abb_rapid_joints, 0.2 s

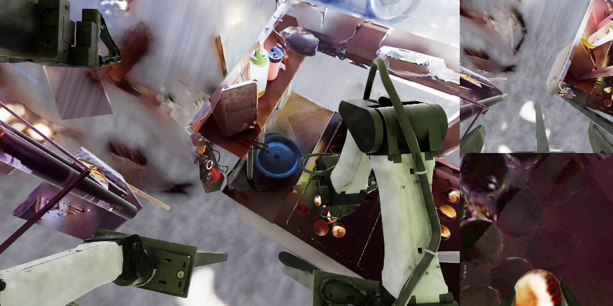R joints 14 158 47 27 22 73, 262 -227 15, 18 -33 -93, -87 -49 1, 34. L joints 13 78 98 -85 7 11, 274 273 581, 45 -2 -90, 1 -100 3, 92. Camera 61 4 829, 36 15 -92, 17 -98 -9
T_ROB_R: MoveAbsJ [13.5,158.4,46.6,27.1,21.5,73.5], vmax, fine, tool0;
T_ROB_R: g_MoveTo 33.7;
T_ROB_L: MoveAbsJ [12.7,77.8,98.5,-85.4,7.3,10.6], vmax, fine, tool0;
T_ROB_L: g_MoveTo 91.8;

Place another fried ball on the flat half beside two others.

T_ROB_R: MoveAbsJ [13.5,158.0,46.4,26.7,21.5,73.5], vmax, fine, tool0;
T_ROB_R: g_MoveTo 32.2;
